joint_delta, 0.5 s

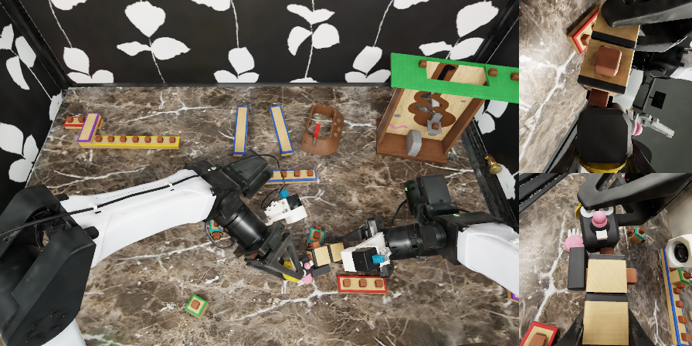R joints 7 79 34 -29 -57 -101, 213 -136 95, 5 85 -52, 89 20 41, 31. L joints -42 108 71 -45 58 -15, 166 -43 119, -52 -68 -52, -24 -47 85, 39. Camera 1 5 712, 53 1 -85, 0 -100 -1

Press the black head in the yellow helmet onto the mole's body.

R505498492484483495469 L523507498518512518461
